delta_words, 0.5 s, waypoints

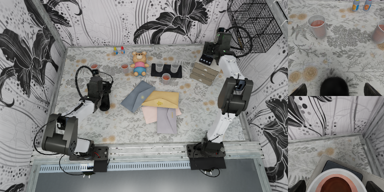R 402 796 739, 11 59 80, 99 0 -13, 80. L -258 883 536, -9 59 80, 99 0 11, 75. Camera 995, 0 89 46, 100 0 0

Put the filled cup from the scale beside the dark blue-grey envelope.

R left 1 up 4 near 2 tipaway 0 close 32 L right 1 away 1 tipaway 0 open 1
